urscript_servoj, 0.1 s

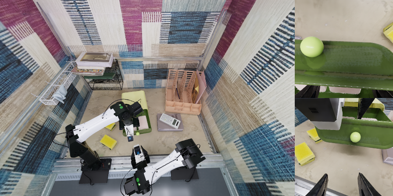R joints 112 98 66 -71 70 102, 51 4 177, 90 28 -35, 30 -95 1, 46. L joints -55 96 96 -84 -6 116, 196 54 203, 12 -3 -99, -15 99 -5, 83. Camera -123 -54 893, 63 -2 -77, -3 -100 0
servoj([1.9505, 1.7133, 1.1583, -1.2307, 1.2132, 1.7819]) # right
rq_move(125) # right
servoj([-0.9661, 1.6794, 1.6820, -1.4704, -0.1017, 2.0216]) # left
rq_move(20) # left

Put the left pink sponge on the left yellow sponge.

servoj([-0.9656, 1.6891, 1.6765, -1.4711, -0.1042, 2.0219]) # left
rq_move(19) # left
